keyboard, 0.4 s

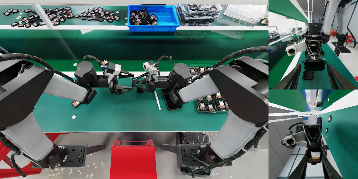R 9 429 236, -100 0 -1, 0 100 -3, 35. L -11 427 237, 100 2 0, 0 -2 -100, 66. Camera 562, 1 91 42, 100 -1 0

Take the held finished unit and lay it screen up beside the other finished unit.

R> f1 x35 L> x39
